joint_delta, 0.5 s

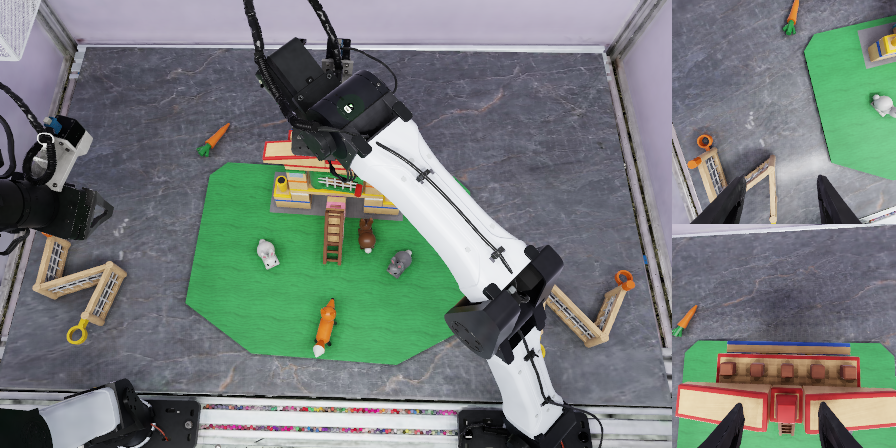R joints 44 125 139 -79 21 42, 395 -2 234, 52 2 -85, -4 -100 -5, 52. L joints 18 77 76 -70 17 32, 285 344 207, 39 -18 -90, -29 -95 7, 52. Camera -1 -28 863, 38 3 -93, 3 -100 -2

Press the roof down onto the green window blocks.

R503517515472522506501 L617485463541450457501
